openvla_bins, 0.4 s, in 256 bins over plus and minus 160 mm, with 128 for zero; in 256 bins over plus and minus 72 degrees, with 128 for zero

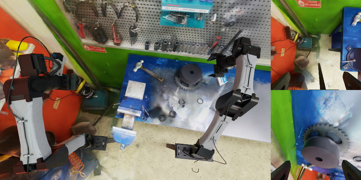R 453 -133 829, -24 11 96, 5 99 -10, 92. L -312 -48 633, 7 -17 98, 100 8 -6, 92. Camera 890, -4 -33 -94

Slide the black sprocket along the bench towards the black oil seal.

127 138 159 127 128 128 255 128 128 128 128 128 128 255
